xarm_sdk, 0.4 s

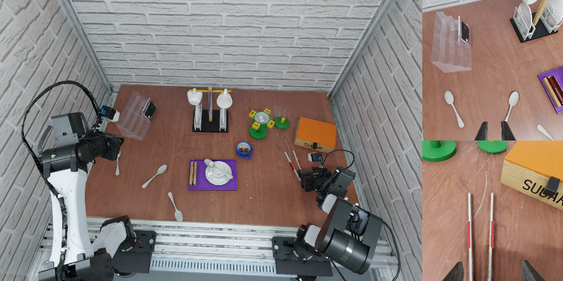R 281 -362 56, 80 15 -58, 23 -97 7, 54. L 250 312 289, 68 -20 -70, -29 -96 -1, 14. Camera -150 -5 932, 54 3 -84, 4 -100 -1
right.set_servo_cartesian([281.5, -361.7, 56.3, 173.4, -54.0, 18.6])
right.set_gripper_position(493)
left.set_servo_cartesian([250.3, 312.4, 288.8, -179.4, -45.5, -17.4])
left.set_gripper_position(125)

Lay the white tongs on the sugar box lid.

right.set_servo_cartesian([267.5, -352.3, 35.7, 180.2, -50.0, 14.7])
right.set_gripper_position(500)
left.set_servo_cartesian([250.3, 312.4, 288.8, -179.3, -45.5, -17.5])
left.set_gripper_position(127)
